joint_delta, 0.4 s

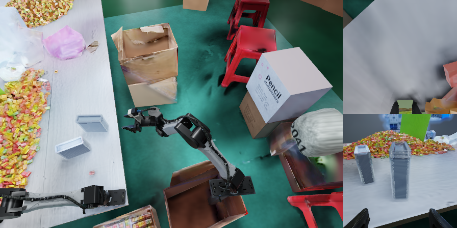R joints 45 146 89 55 -40 0, 368 207 99, 9 100 -3, 100 -9 -2, 70. L joints 96 148 132 -76 0 -62, -48 792 14, 1 -5 -100, 38 92 -4, 15. Camera -146 -20 990, 52 -3 -86, -9 -100 -2

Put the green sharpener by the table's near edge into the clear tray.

R500500500500500500501 L482287269533500544494
